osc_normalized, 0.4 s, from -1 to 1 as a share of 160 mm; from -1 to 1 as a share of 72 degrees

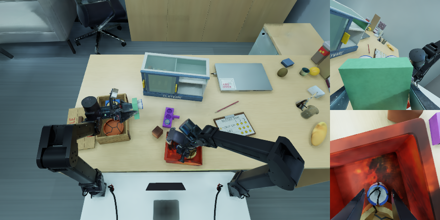R 184 -62 35, 13 35 -93, 94 -35 0, 40. L 310 149 183, 18 -98 0, -80 -14 59, 76. Camera -113 30 866, 52 -2 -85, 0 -100 2

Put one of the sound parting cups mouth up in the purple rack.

[-0.002, 0.000, 0.230, 0.030, 0.024, -0.016, 0.13, 0.000, 0.000, 0.000, 0.000, -0.003, 0.000, -0.42]
